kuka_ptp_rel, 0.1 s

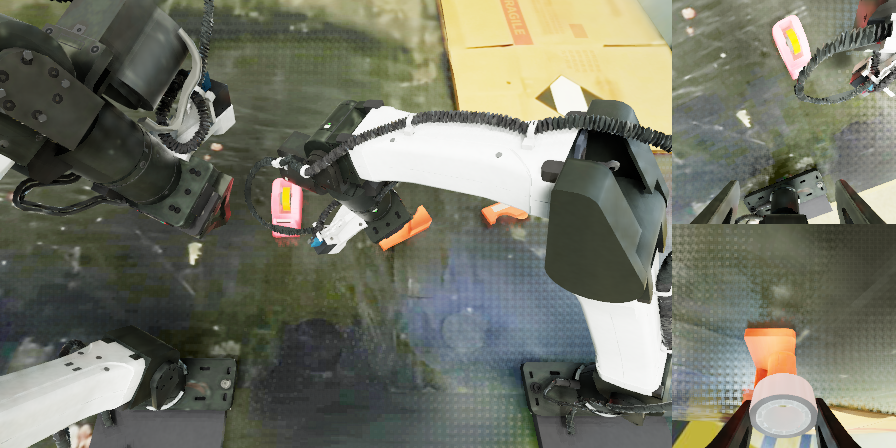R joints 58 129 104 -79 22 -58, 254 -22 59, 20 -38 -90, 88 48 -1, 43. L joints -25 65 75 -86 0 0, 179 226 229, 22 -10 -97, -42 -91 0, 68. Camera -30 61 595, 45 1 -89, 1 -100 0

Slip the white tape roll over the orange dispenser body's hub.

R: PTP_REL {A1 0.00, A2 -0.02, A3 -0.10, A4 0.03, A5 0.00, A6 -0.01}
R: GRIP(0.0)
L: GRIP(69.2)
